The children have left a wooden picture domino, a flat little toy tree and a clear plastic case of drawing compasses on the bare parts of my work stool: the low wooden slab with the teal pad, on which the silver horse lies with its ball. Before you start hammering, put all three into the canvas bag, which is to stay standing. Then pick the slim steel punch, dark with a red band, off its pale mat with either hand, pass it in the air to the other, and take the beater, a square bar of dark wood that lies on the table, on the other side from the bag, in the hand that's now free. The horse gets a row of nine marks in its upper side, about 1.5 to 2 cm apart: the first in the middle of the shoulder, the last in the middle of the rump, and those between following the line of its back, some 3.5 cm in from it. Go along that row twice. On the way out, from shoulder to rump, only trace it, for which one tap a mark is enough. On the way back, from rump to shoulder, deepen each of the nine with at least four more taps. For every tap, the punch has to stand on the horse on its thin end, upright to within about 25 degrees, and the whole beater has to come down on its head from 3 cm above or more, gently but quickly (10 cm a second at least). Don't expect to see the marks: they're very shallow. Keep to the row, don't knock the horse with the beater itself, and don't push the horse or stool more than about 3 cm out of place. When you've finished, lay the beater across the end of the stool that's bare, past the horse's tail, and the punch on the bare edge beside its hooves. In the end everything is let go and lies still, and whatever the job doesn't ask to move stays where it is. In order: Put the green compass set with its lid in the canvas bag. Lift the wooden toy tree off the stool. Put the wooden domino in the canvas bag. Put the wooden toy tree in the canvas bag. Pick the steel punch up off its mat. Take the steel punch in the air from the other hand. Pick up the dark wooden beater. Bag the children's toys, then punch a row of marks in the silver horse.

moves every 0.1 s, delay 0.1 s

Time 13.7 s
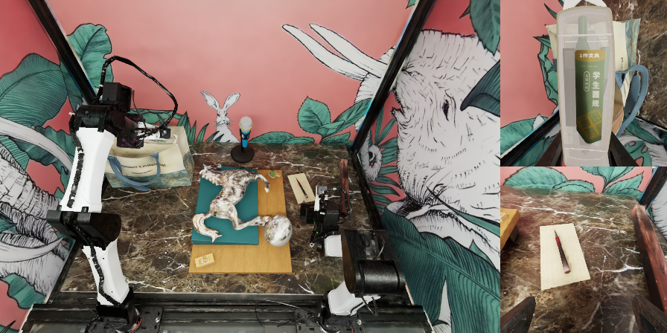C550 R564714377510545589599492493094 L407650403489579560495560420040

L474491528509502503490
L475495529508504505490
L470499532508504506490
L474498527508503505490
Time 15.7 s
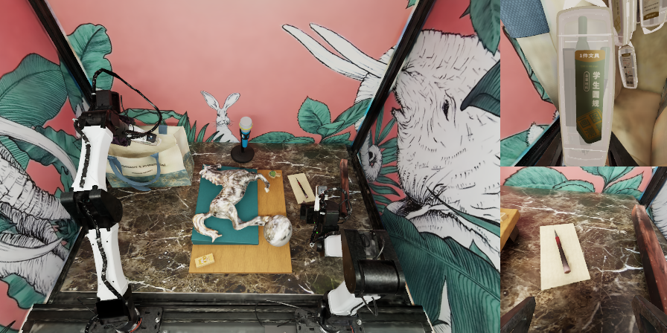C550 R564714377510545589599492493094 L385670425481578560479556420040

L493497506
L493496505
L493496505
L494497504
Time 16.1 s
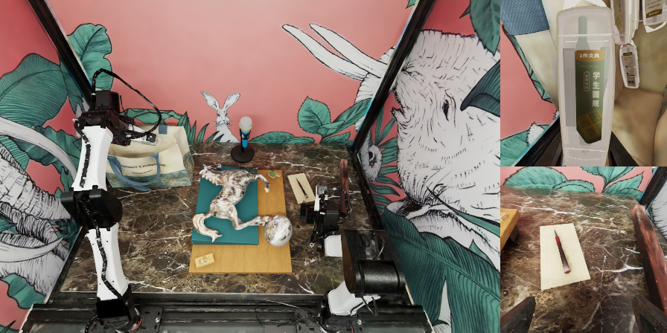C550 R564714377510545589599492493094 L384670425481577560479557421040

L497498503
L501499502
L502500502
hold
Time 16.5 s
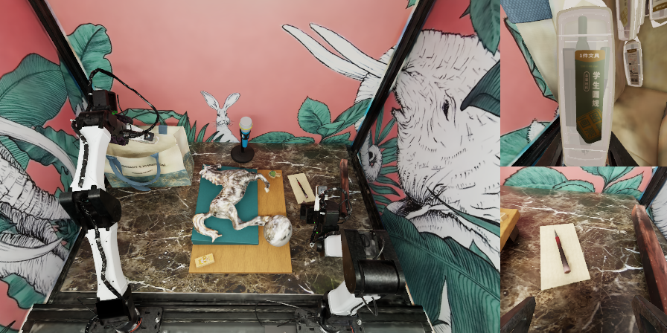C550 R564714377510545589599492493094 L382669426481576562480559422040

hold
hold
L501497499
L501496499
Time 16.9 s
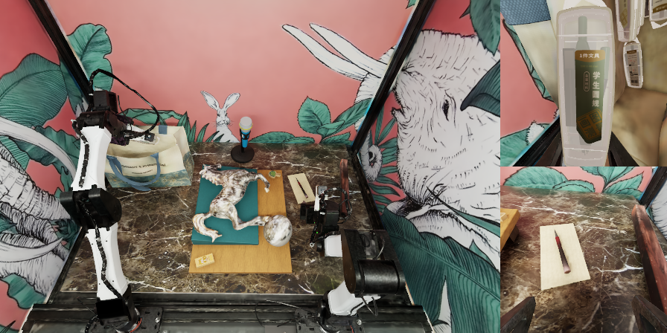C550 R564714377510545589599492493094 L382670426481577562480558421040

L501497499
L501497499
L501501501499501500490
L501505502
L499516506497502501490
L498530507494502501490
L497540510492502501490
